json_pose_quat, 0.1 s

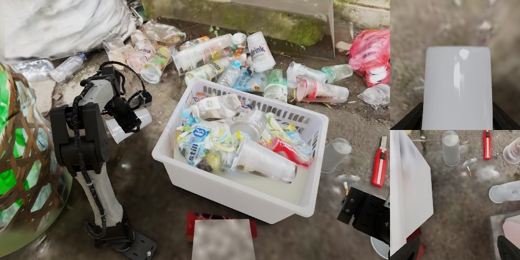R 277 -277 302, 47 -1 -88, 0 -100 1, 94. L 345 430 40, 16 -8 -98, -46 -89 0, 77. Camera 20 -15 832, 44 24 -87, 46 -89 -1
{"right": {"position": [0.277, -0.277, 0.302], "rotation": [0.004, 0.970, 0.002, 0.243], "gripper": 0.094}, "left": {"position": [0.345, 0.430, 0.040], "rotation": [0.022, 0.968, -0.234, 0.086], "gripper": 0.077}}

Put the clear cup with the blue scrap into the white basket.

{"left": {"position": [0.336, 0.399, 0.132], "rotation": [-0.022, 0.955, -0.268, 0.128], "gripper": 0.075}}
